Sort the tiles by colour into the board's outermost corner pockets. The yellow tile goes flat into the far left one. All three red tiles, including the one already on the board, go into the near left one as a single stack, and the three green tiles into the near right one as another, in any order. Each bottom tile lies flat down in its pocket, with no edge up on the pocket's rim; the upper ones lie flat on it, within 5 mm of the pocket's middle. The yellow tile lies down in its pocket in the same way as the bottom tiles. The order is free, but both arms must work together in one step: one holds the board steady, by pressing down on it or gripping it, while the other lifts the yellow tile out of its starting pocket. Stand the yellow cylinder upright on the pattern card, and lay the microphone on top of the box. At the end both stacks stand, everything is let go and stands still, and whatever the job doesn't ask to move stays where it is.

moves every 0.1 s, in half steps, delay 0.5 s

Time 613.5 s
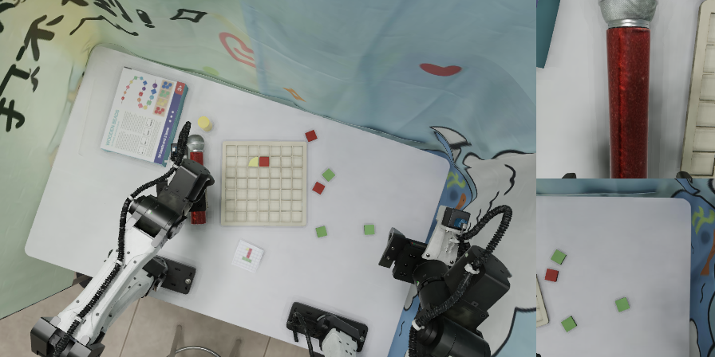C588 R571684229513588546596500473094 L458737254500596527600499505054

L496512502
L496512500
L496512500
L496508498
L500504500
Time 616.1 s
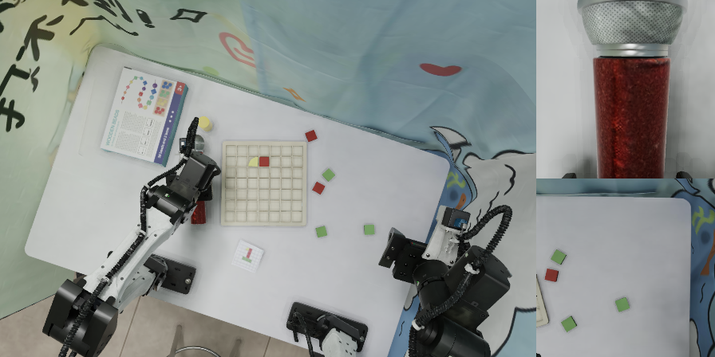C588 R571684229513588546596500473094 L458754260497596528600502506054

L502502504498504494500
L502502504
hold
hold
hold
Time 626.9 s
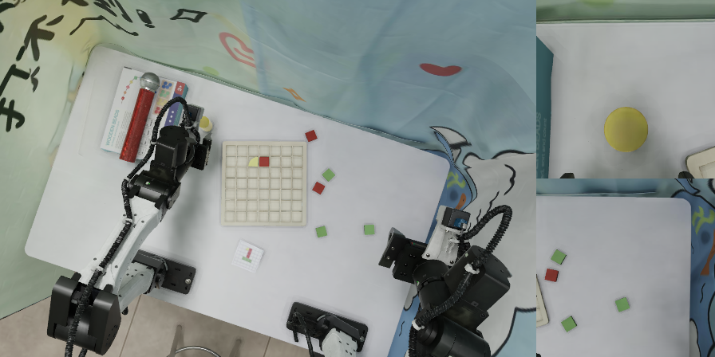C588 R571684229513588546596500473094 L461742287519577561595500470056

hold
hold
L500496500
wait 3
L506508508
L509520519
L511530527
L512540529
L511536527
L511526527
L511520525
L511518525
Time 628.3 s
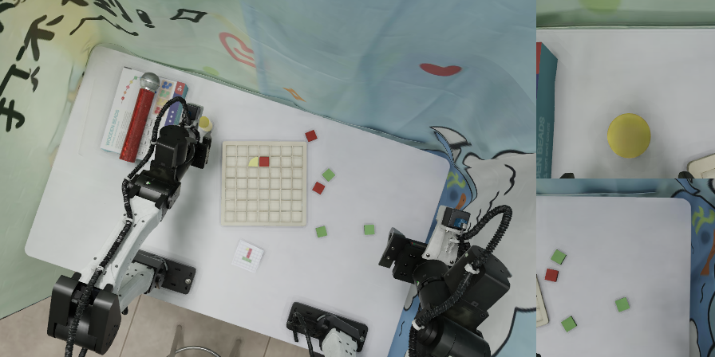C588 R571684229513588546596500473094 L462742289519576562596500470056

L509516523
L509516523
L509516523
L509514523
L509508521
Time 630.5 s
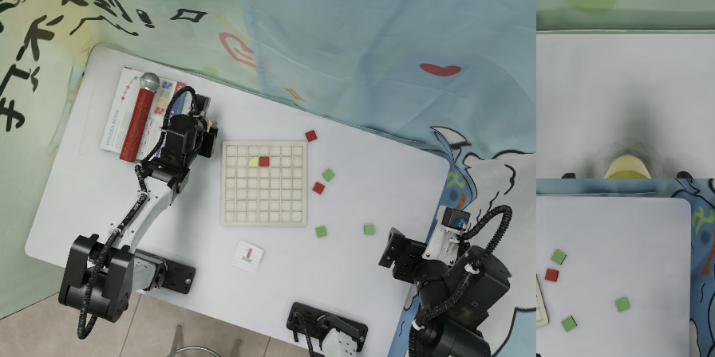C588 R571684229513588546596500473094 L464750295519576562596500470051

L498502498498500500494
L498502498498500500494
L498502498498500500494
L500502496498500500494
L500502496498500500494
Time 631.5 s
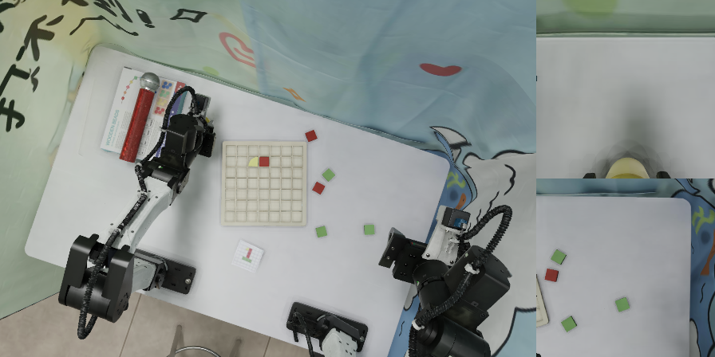C588 R571684229513588546596500473094 L464750295519576562596500470031

L500482496498500500507
L500462496
L505428478
L508392462
L517400439502510498500
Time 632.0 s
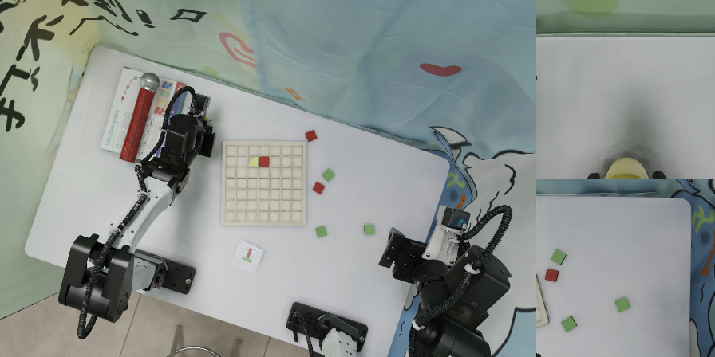C588 R571684229513588546596500473094 L464750295519576562595500470029

L523430421500518500500
L519474405492524504500
L513502419490520505500
L513516411488524505500
L515516407490526505500
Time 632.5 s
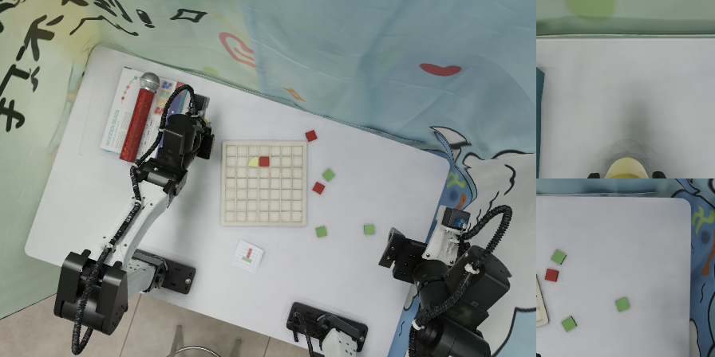C588 R571684229513588546596500473094 L465738292521576562595499468029

L520512395492532504500
L515506417496526504500
L515506419496526502500
L517510415496528502500
L520514399494532502500
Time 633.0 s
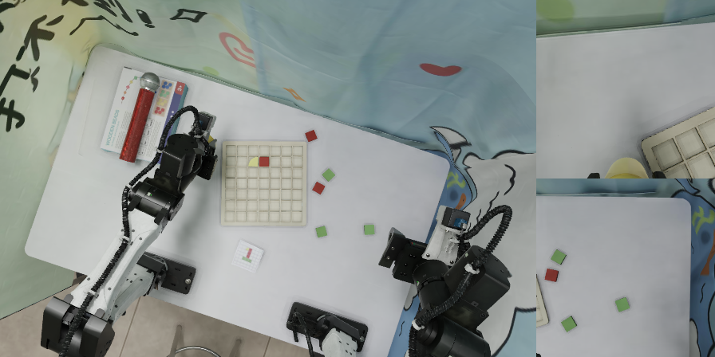C588 R571684229513588546596500473094 L470734278528577557590498457029

L513512417496526502500
L513510419496526502500
L513514415496526502500
L518516401496530502500
L511514420496524502500
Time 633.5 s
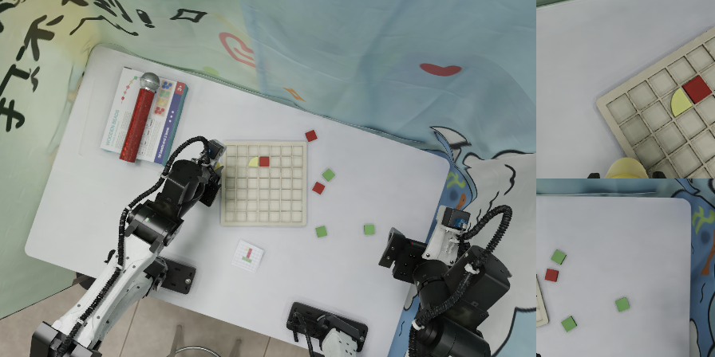C588 R571684229513588546596500473094 L474734263538578550582496443029

L508514422496522502500
L509516420496522502500
L511516404496526500500
L502514430496516500500
L500516434498514500500
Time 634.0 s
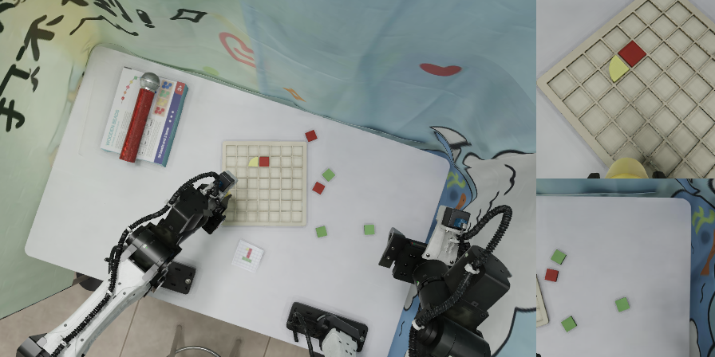C588 R571684229513588546596500473094 L479733247548577542569496428029

L502518430498514502500
L509518414500520500500
L501514442500510500500
L501518450502510500500
L503522450504512498500
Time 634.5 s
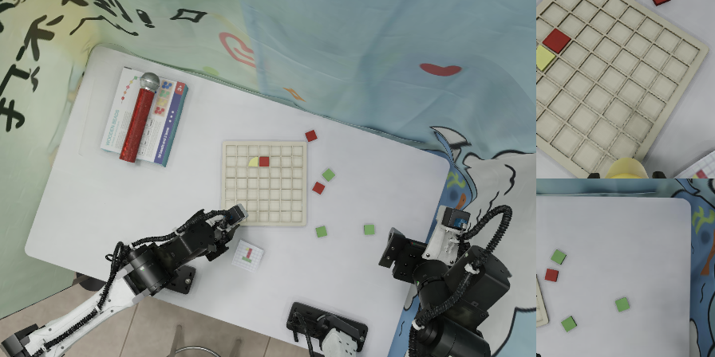C588 R571684229513588546596500473094 L484733233557576532556492417029

L507522444504516496500
L512526459506518492500
L519524479509516486500
L525522487509516484500
L523508491509514484500
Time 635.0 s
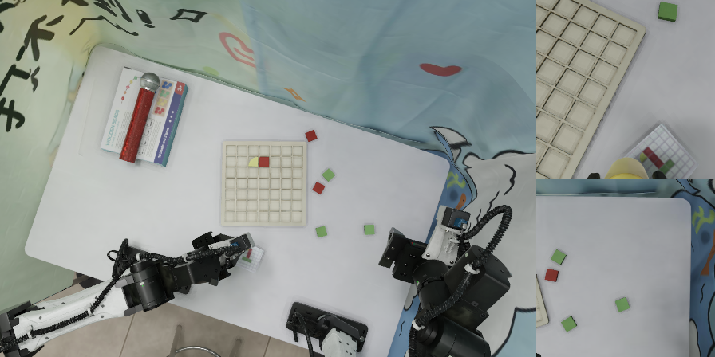C588 R571684229513588546596500473094 L487735216563575519539491408029

L526502495513516485500
L524504497517520487500
L520512497519520491500
L518512497518520493500
L518514499514516493500
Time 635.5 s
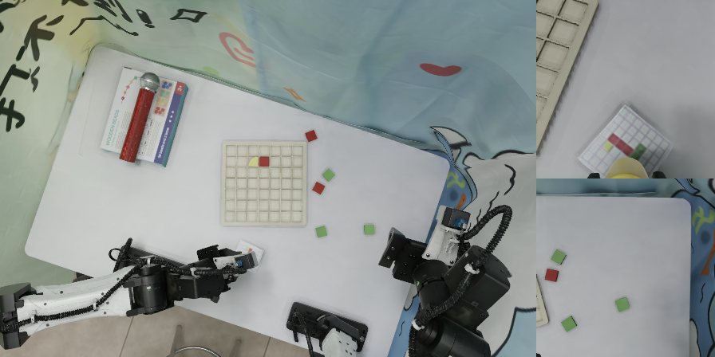C588 R571684229513588546596500473094 L488741209565575513528491404029

L518514499510512493500
L518514499506508492500
L514506501506504492500
L512502501504504492500
L510498501504504492500
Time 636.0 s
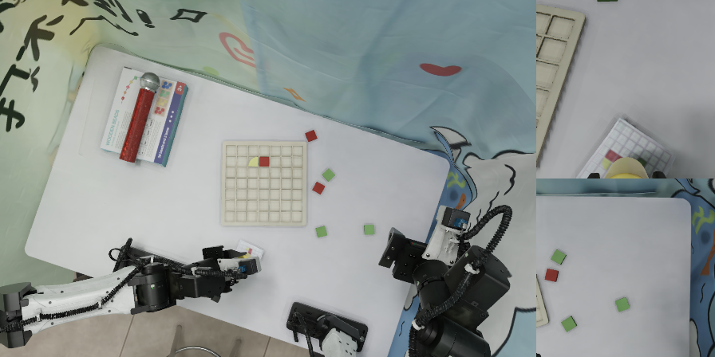C588 R571684229513588546596500473094 L491743209568572512520498402029

L508498500504504492500
L506500500504504494500
L504502500504502494500
hold
hold
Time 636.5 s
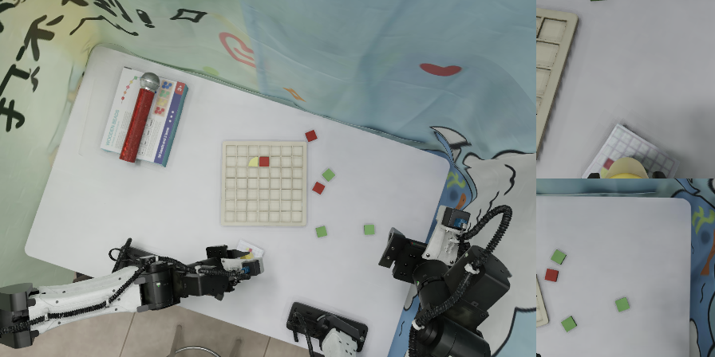C588 R571684229513588546596500473094 L492745209569572511518499402029

L504498500
hold
hold
hold
hold
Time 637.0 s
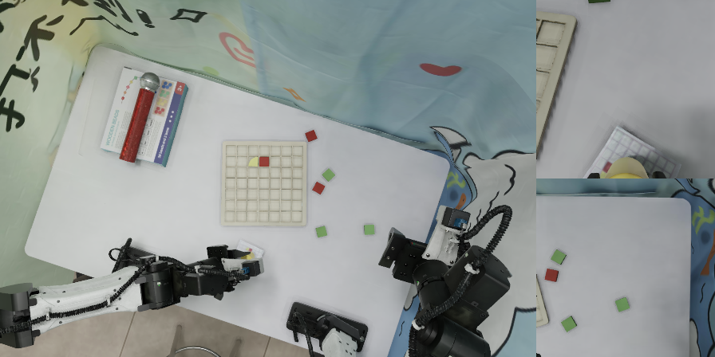C588 R571684229513588546596500473094 L492746209570571511516500401029

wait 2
L496508502500500506500
L494516502499500510500
L492518502499500510500
L492520502499500512500
L494516502500500508500
L492518502499498510500
L492518502499498510500
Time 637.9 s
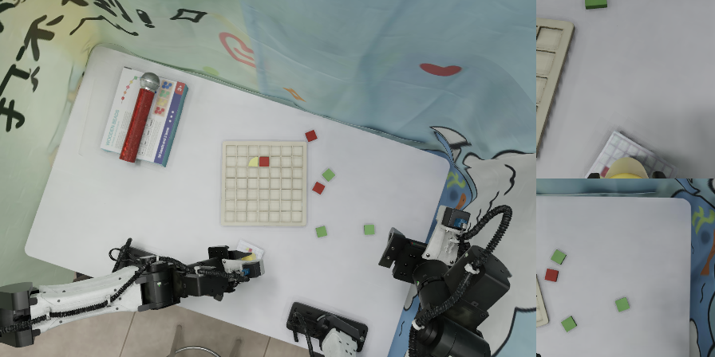C588 R571684229513588546596500473094 L493745209570570511515500401029

L494514502500498508500
L496510502498498506500
L496504502
L496504502
hold
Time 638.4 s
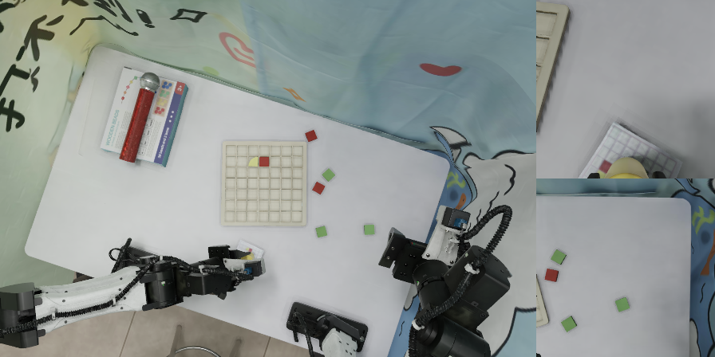C588 R571684229513588546596500473094 L492749209566574511515500401029

L496504500
hold
L498502500498500502528
L498502500498500502528
L498502500500500502516
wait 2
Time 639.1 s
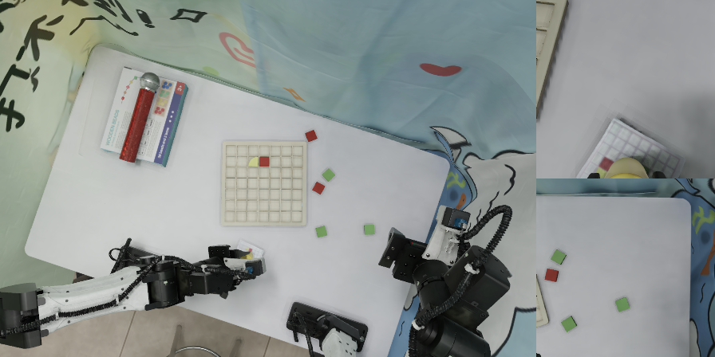C588 R571684229513588546596500473094 L492750209565575511515501401029

hold
L490486499
L480472497
L472454496
L470432494
L472432494
L468446494
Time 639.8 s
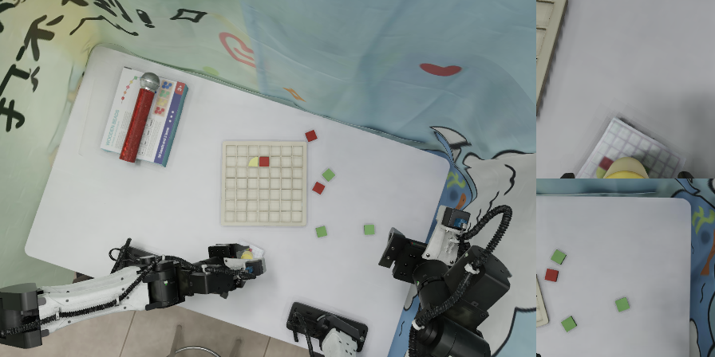C588 R571684229513588546596500473094 L491750208564576511515501401056

L466464494498500506500
L470468494
L476470495
L482468495
L490474497
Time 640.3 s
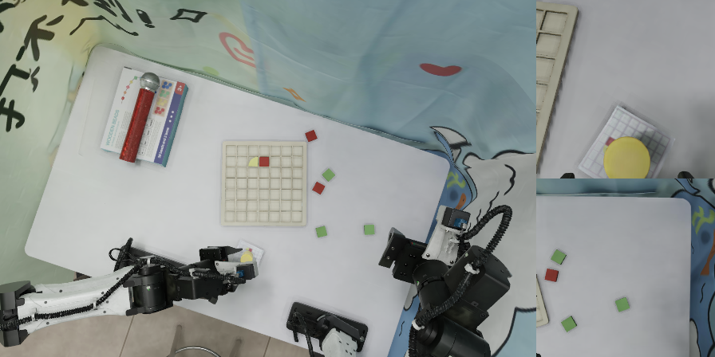C588 R571684229513588546596500473094 L487740208566574511515501401056

L494478498
L498482498
L500480498
L504478498
L504478498500500494500
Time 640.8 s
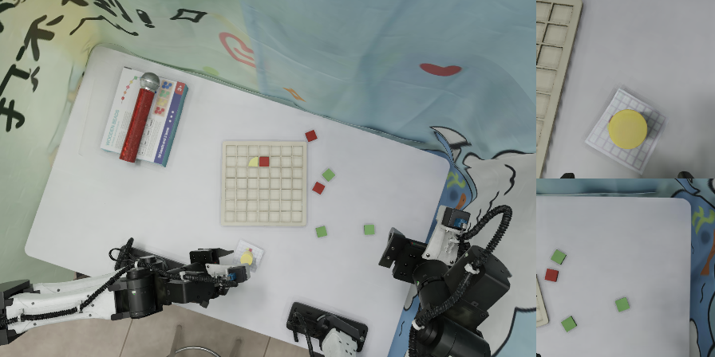C588 R571684229513588546596500473094 L483737207563577510515501401056

L504480500
L502488500
hold
hold
hold
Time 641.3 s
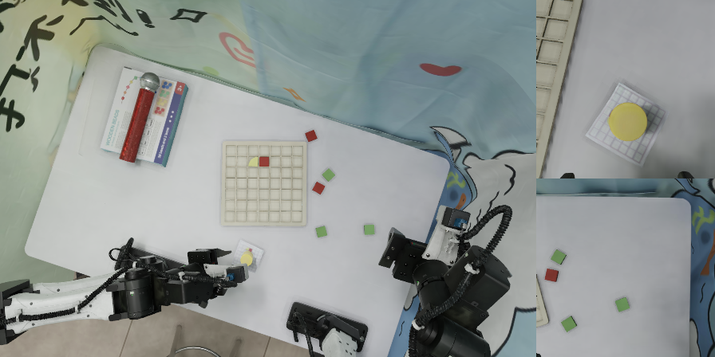C588 R571684229513588546596500473094 L482736207563577510515501401056

R484518503 L505500522
R470534506 L511500545
R461544508498490502485 L518500567502502508495
R463532512500482500485 L528500572503514514495
R473522513502478498492 L536494566503522514494
